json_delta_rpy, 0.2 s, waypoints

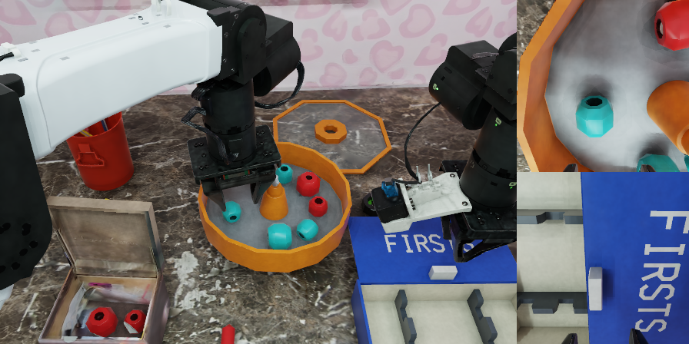R 249 -238 117, 0 0 -100, 100 -6 0, 33. L 339 21 112, 4 -5 -100, 18 -98 5, 37. Camera -56 19 543, 71 -4 -70, -6 -100 0

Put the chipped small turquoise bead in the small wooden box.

{"right": {"position": {"x": -0.1, "y": 0.0, "z": 0.0}, "grip": 0.33}, "left": {"position": {"x": 10.6, "y": 8.0, "z": 4.5}, "rotation": {"roll": 2.5, "pitch": -2.8, "yaw": 1.3}}}
